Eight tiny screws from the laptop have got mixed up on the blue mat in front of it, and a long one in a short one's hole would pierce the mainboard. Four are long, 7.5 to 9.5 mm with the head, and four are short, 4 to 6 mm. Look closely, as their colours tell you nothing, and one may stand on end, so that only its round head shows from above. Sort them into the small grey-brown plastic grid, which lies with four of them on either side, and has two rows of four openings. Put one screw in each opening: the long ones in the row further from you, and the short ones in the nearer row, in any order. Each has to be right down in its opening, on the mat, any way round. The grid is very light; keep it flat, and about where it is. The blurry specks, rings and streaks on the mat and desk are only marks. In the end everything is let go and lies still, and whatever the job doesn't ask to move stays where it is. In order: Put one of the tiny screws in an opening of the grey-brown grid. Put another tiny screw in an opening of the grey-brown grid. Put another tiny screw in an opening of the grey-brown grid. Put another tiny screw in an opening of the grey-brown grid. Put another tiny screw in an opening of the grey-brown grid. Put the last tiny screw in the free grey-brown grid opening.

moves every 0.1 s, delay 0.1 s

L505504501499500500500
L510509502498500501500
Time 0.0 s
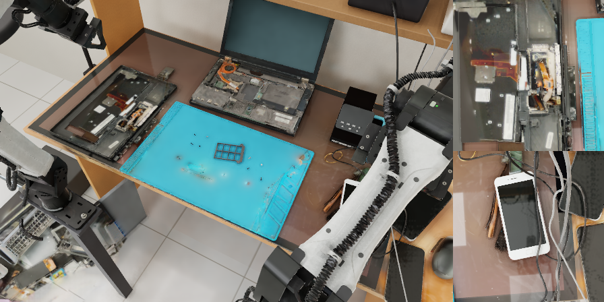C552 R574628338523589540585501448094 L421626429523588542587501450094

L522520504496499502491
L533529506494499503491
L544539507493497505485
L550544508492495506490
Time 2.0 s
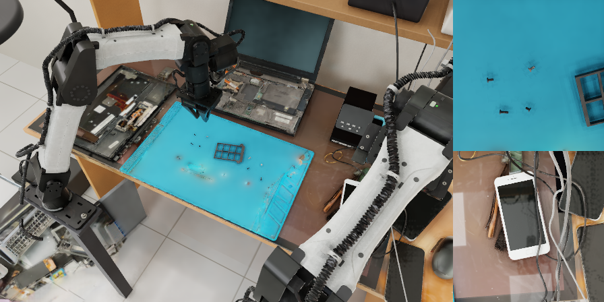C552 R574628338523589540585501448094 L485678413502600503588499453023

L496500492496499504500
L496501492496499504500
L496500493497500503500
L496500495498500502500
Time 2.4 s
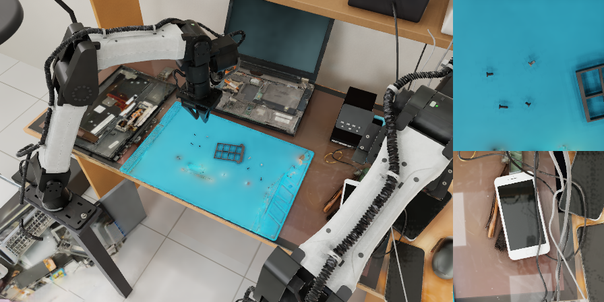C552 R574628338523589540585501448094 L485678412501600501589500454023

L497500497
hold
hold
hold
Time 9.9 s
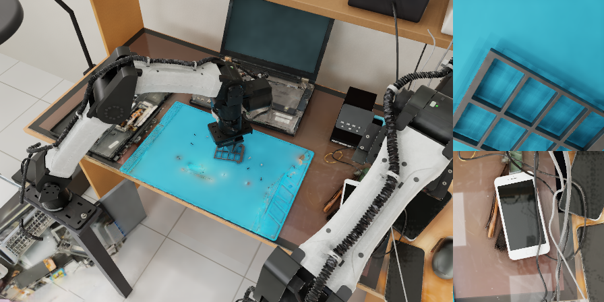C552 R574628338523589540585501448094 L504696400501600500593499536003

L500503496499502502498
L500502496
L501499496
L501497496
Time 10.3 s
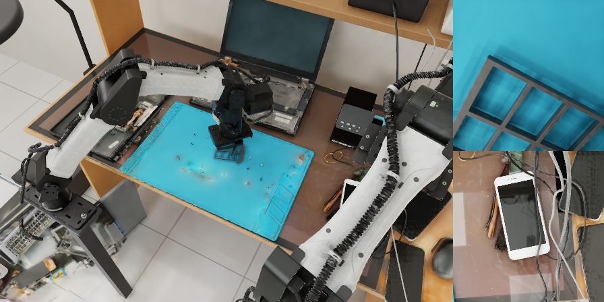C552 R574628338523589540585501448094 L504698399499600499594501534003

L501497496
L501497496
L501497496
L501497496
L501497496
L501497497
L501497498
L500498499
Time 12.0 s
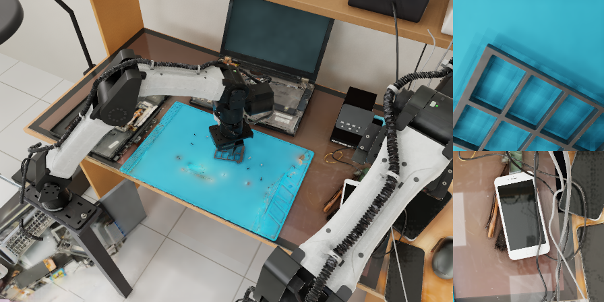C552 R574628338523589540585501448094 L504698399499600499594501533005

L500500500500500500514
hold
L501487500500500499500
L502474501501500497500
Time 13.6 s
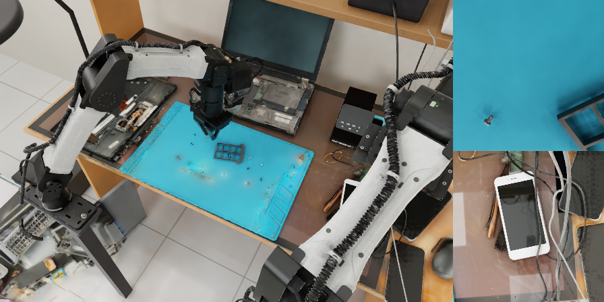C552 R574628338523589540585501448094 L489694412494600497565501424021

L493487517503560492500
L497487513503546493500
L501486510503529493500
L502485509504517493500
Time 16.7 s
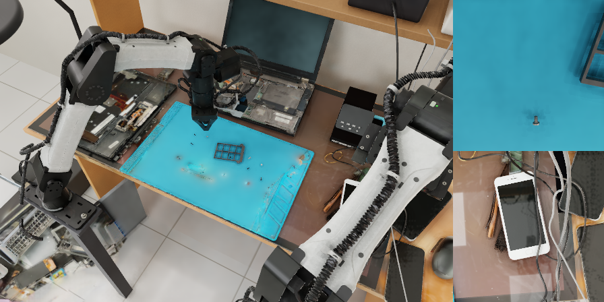C552 R574628338523589540585501448094 L487691418501600500503500400021

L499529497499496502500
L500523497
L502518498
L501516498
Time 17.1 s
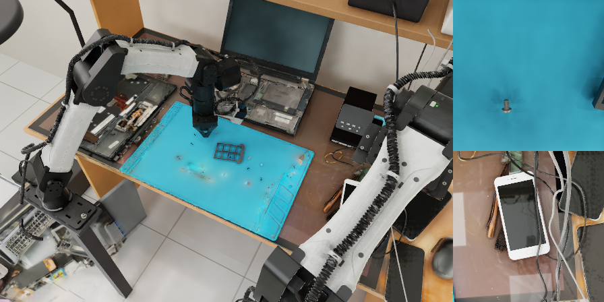C552 R574628338523589540585501448094 L486698418499600499506499400021

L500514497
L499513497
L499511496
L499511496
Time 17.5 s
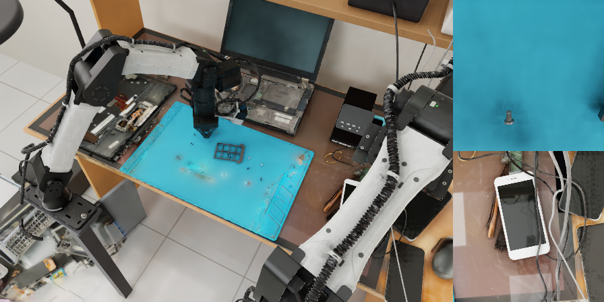C552 R574628338523589540585501448094 L487699418500600500507500400021

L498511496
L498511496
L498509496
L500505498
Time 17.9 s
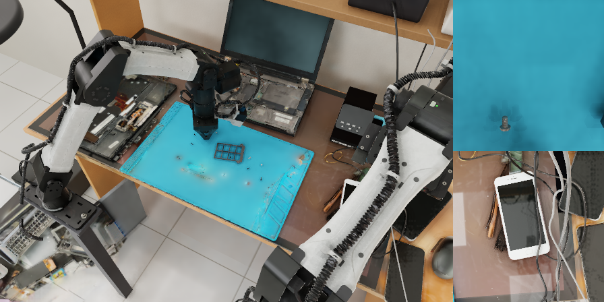C552 R574628338523589540585501448094 L486701418499600499507499400021

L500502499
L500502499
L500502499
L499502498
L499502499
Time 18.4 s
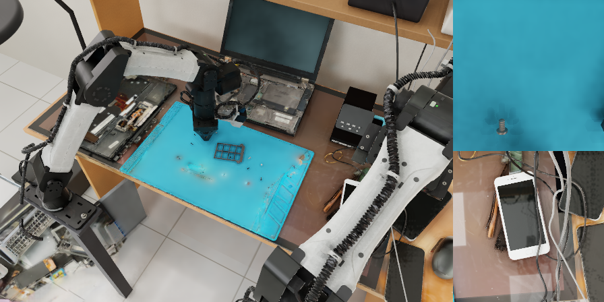C552 R574628338523589540585501448094 L486701417499600500507500400021

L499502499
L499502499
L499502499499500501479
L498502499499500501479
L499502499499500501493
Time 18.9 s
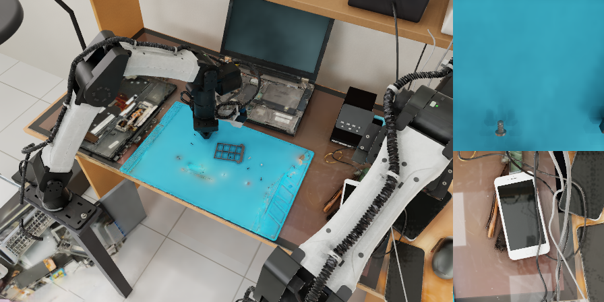C552 R574628338523589540585501448094 L487701417499600500507500400003

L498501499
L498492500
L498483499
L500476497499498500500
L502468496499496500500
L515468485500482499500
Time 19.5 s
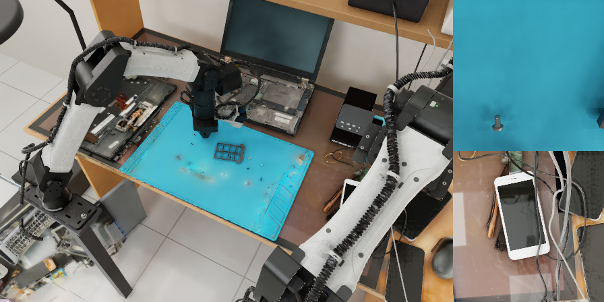C552 R574628338523589540585501448094 L486700417498600499508499400000

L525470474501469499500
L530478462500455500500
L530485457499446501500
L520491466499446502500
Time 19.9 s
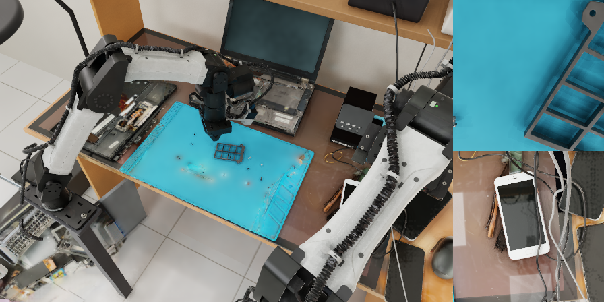C552 R574628338523589540585501448094 L495695408499600500533500406000

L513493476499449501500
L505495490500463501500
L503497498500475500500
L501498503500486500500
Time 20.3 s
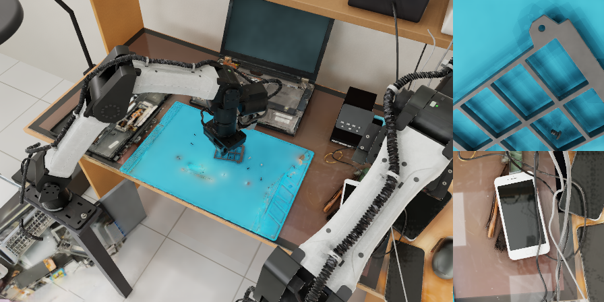C552 R574628338523589540585501448094 L499698398496600499568502427000

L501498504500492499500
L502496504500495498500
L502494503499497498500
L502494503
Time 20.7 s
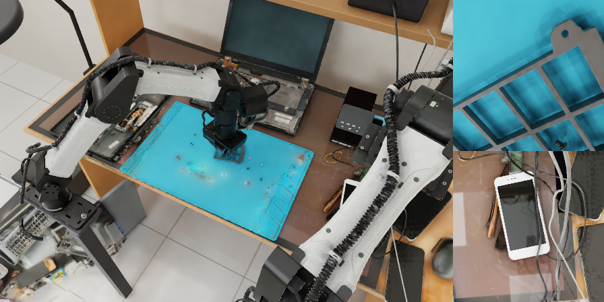C552 R574628338523589540585501448094 L499699398496600499574503433000

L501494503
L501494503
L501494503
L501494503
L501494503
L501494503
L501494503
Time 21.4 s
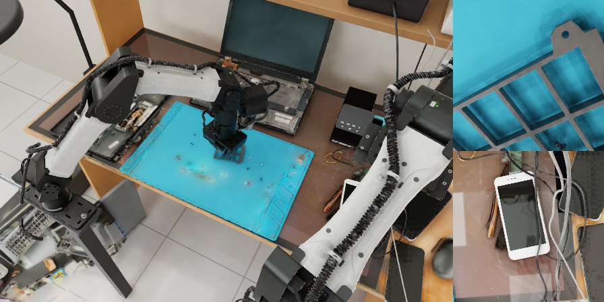C552 R574628338523589540585501448094 L499699398496600498575502433000

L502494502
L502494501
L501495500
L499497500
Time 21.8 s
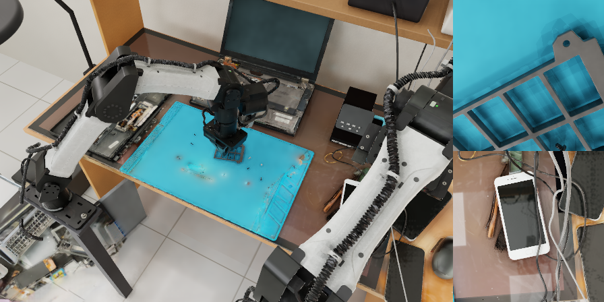C552 R574628338523589540585501448094 L500698399497600498575501434000

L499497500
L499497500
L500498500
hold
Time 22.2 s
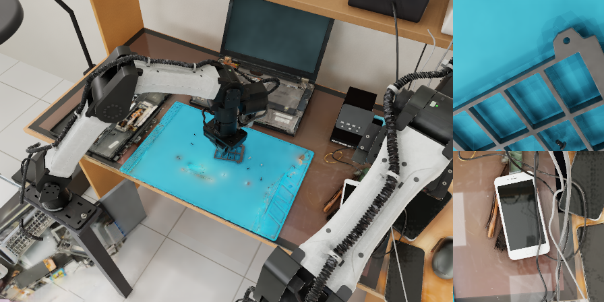C552 R574628338523589540585501448094 L500698399497600498575501434000

hold
L500491500
L500483500
L500478504501499499514
L499477507501498499506
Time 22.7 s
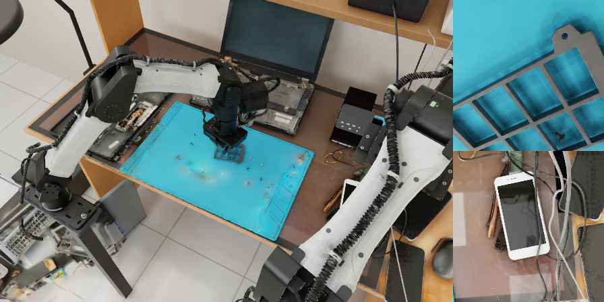C552 R574628338523589540585501448094 L500696399497600498575501434001

L493483524501494499506
L489487540501490499500
L485492551502486498513
L484496554502484498510
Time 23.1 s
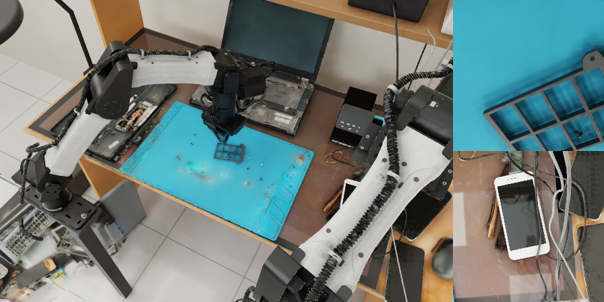C552 R574628338523589540585501448094 L499691408499600499580500440010

L487501539501487499509
L493503525501490499505
L498506510500495500500
L501508502
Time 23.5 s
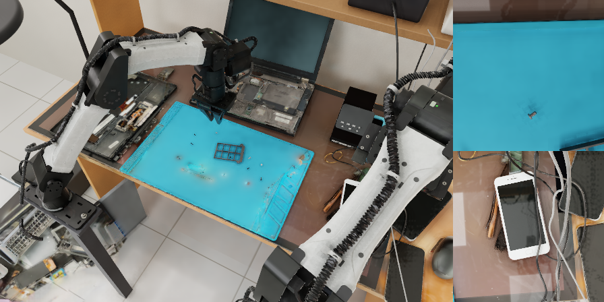C552 R574628338523589540585501448094 L494689422502600500588499453021

L503508499
L503508498
L503508498
L503508498
L503508498
L502507499
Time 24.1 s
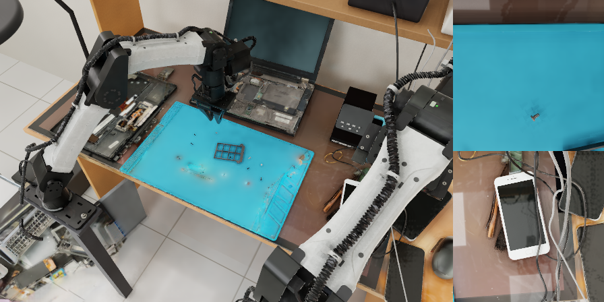C552 R574628338523589540585501448094 L494689422501600500589499454021

L502505500
L502502501
L502500501
L502500501
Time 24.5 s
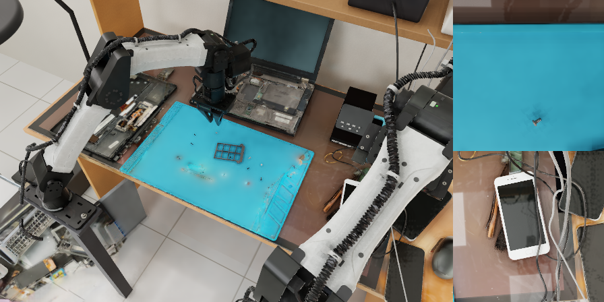C552 R574628338523589540585501448094 L493690422500600499589500454021

L502500501
L502500500
hold
hold
hold
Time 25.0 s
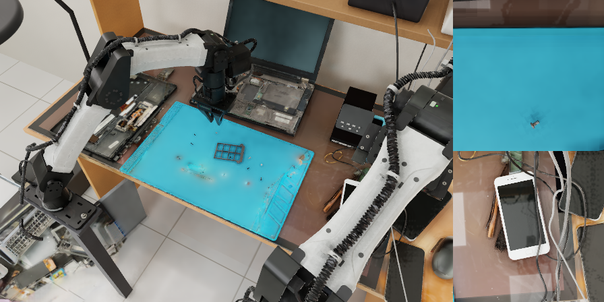C552 R574628338523589540585501448094 L494690422501600500589499454021

hold
L500500499501510501500
L500500499501519501500
L501500498501539501500
L501500497501556501500
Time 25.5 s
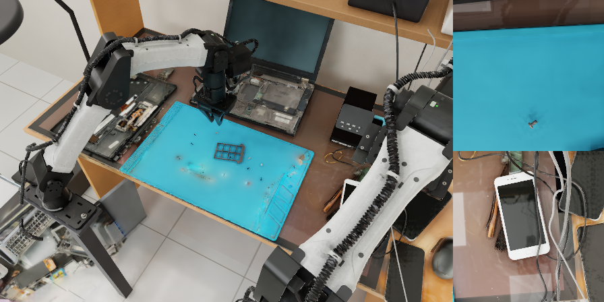C552 R574628338523589540585501448094 L494690422501600500585499447021

L501500497501568501500
L501500497501574501500
L500500498502565501500
L500500499502555501500
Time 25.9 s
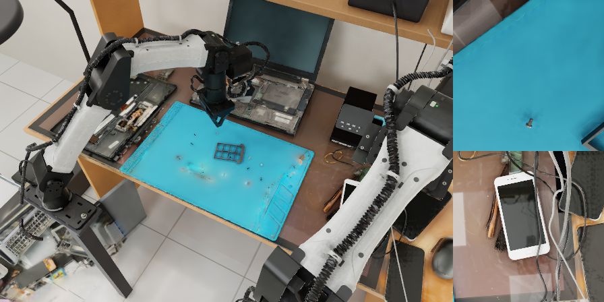C552 R574628338523589540585501448094 L494690421501600500541500409021

L499500499501537501500
L498500500501523501500
L498500500501513501500
L498500500501508501500
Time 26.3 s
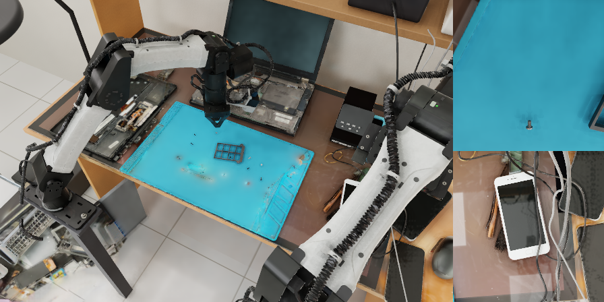C552 R574628338523589540585501448094 L495690421501600500508500400021

L498500500500506501500
L498500500500504501500
L498500500500503501500
hold
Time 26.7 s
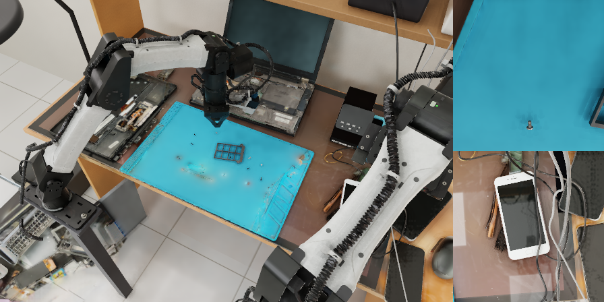C552 R574628338523589540585501448094 L495690421501600500503500400021

hold
hold
hold
hold
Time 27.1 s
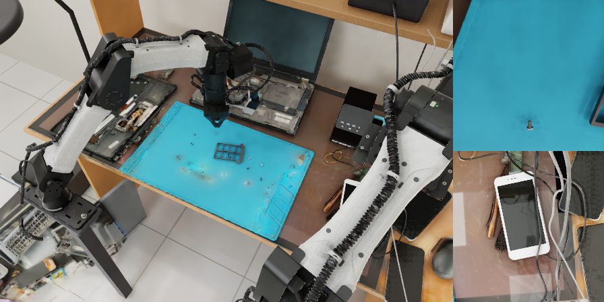C552 R574628338523589540585501448094 L495690421501600500502500400021

hold
L498510500500498501500
L497521501499496502500
L496527501499494502500
L496531502499493502500
L497527502500494501500
L500521503500495500500
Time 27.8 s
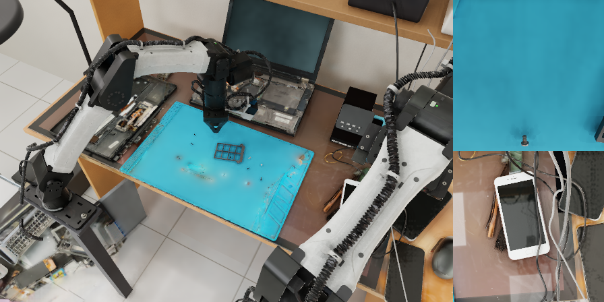C552 R574628338523589540585501448094 L494696420499600499503499400021

L501515503501495499500
L500514504501496499500
L499512503500496500500
L498509503500496500500
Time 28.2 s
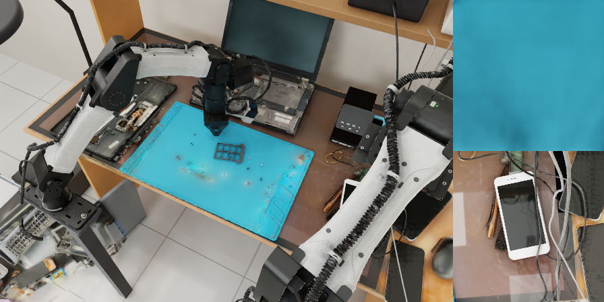C552 R574628338523589540585501448094 L494699420499600499505499400021

L499508502500496500500
L499506502500497500500
L499506502500497500500
L498506502500497500500
L498506501500497500500
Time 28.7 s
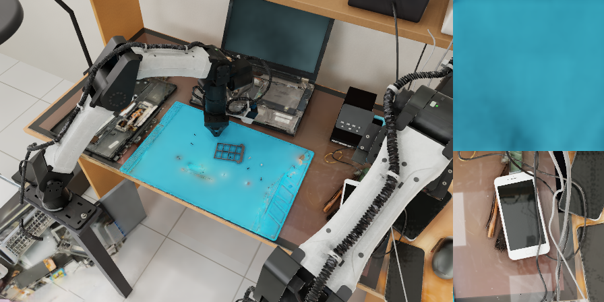C552 R574628338523589540585501448094 L494700420499600499505499400021

L498505500
L499503501
hold
L499502501
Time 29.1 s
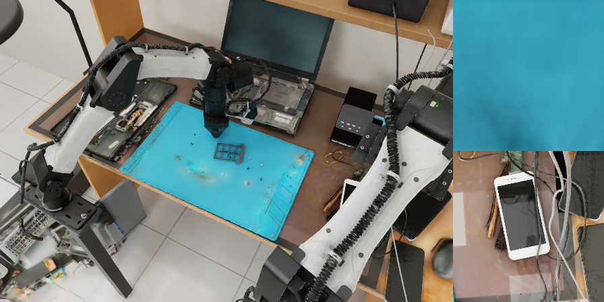C552 R574628338523589540585501448094 L494701420499600499507499400021

L499502500
L498502500
L498502500
L498501500500500501478
L498501500500500501478
L498501500499500501493
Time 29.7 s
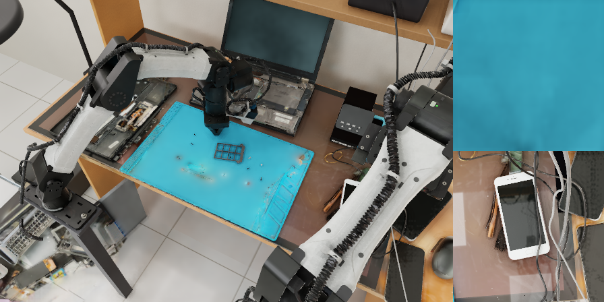C552 R574628338523589540585501448094 L494701421499600500507500400005

hold
L498492499
L498483499
L499475497499498501498
L501468495500496501498
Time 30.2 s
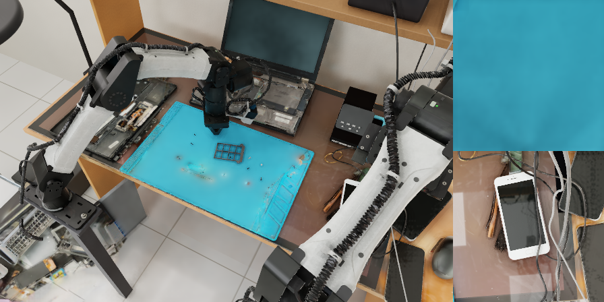C552 R574628338523589540585501448094 L494701420498600500507500400003

L509470481501482502498
L513475465501470504498
L516481450500457507498
L516486441500449509498
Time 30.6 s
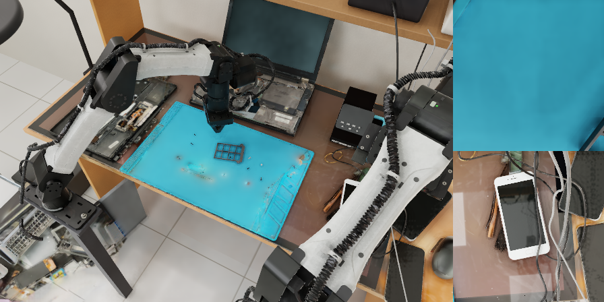C552 R574628338523589540585501448094 L496695416497600499526500403003

L510491452500449509498
L502493464501452509498
L498496480501466507498
L497499491500478504498
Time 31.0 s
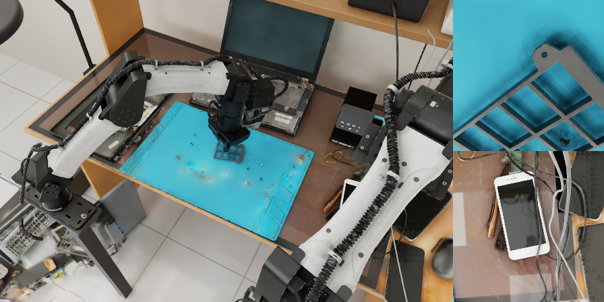C552 R574628338523589540585501448094 L500697401489599496564504423003

L498499494500488502498
L500499495500494501498
L500498495
L500498495
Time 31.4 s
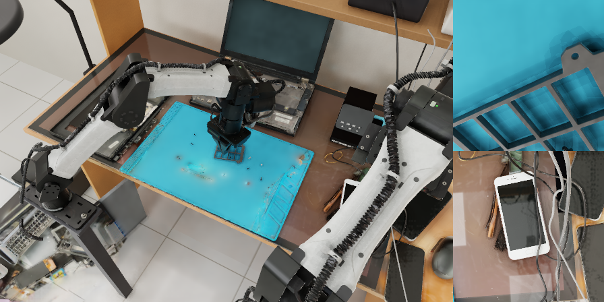C552 R574628338523589540585501448094 L500698400487599496574507433003

L500497495
L500496496
L500496496
L500496496
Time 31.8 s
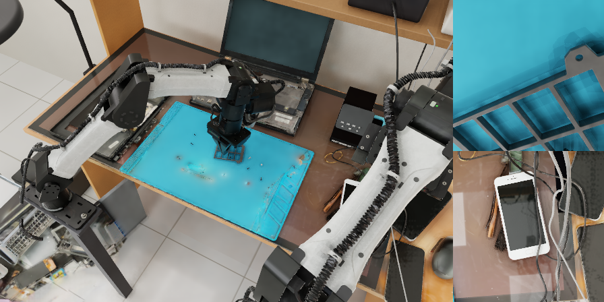C552 R574628338523589540585501448094 L500698400487599495575507434003

L500496496
L500496497
L500497497
L500496497
L499497498
L500497498
L500497499
L501497499
L501497500
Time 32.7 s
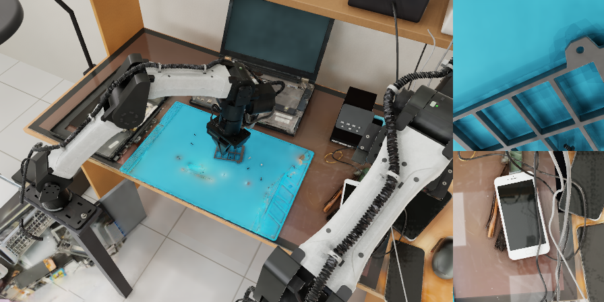C552 R574628338523589540585501448094 L499698400486599495575508434003

L501497501
L502497501
L502497501
L502497501
L501498501
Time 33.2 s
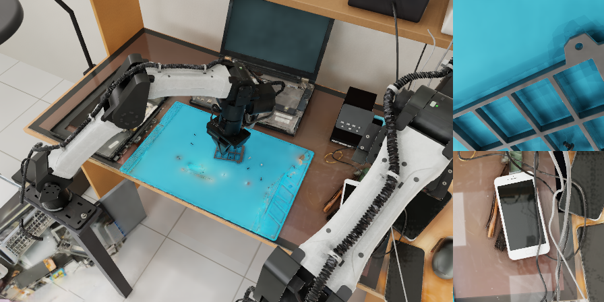C552 R574628338523589540585501448094 L499698400486599495574508434003

hold
hold
L501499501500500499520
L501499501500500499520
L501498501500500499514
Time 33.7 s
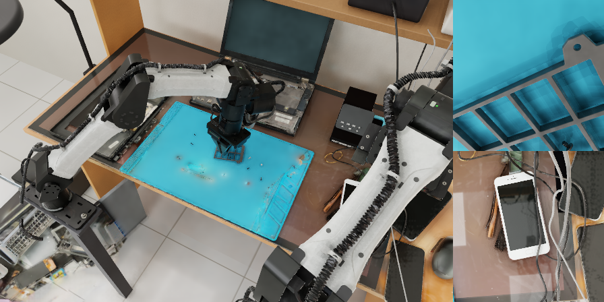C552 R574628338523589540585501448094 L499698400486599495575508434014

hold
L502486501501500498500
L503473501501500496500
L501464502501502495500
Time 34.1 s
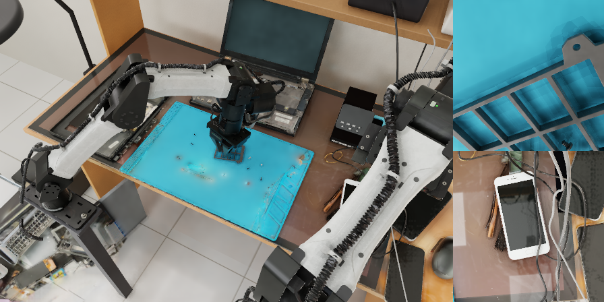C552 R574628338523589540585501448094 L500697400486599495575507434021

L498459503501505495500
L487466508501519495500
L479474513501533494500
L466488519500551495500
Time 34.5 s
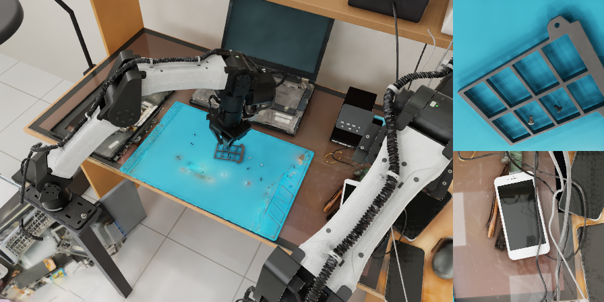C552 R574628338523589540585501448094 L499689400489599497569505428021

L463499527500563494500
L465506530500574492500
L469507530501581490500
L477505526502581488500
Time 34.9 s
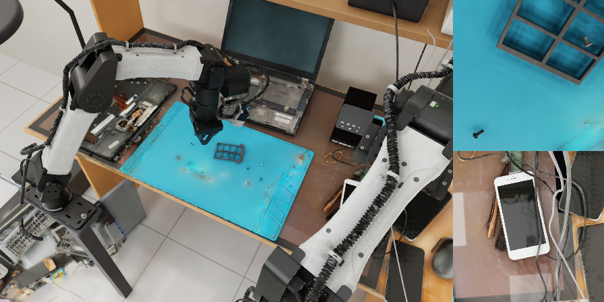C552 R574628338523589540585501448094 L484689404489599495521498402021

L482502523503579488500
L491500519503565489500
L496500515503552491500
L501500511503534493500
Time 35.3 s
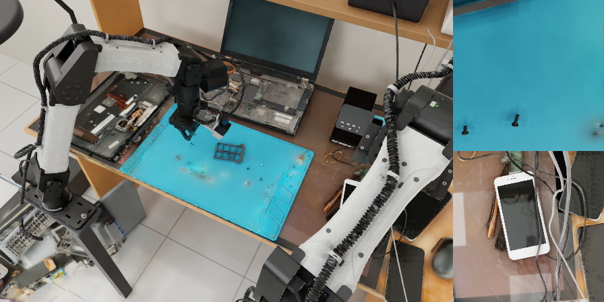C552 R574628338523589540585501448094 L476690409496600498455496411021

L501500507503521495500
L502498505502511496500
L501497504502506496500
L500497504502504497500
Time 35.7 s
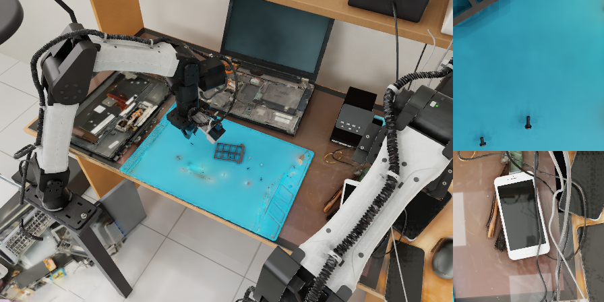C552 R574628338523589540585501448094 L476691410498600499437498422021

L500497504502503497500
L500498504501501498500
L500499503
hold
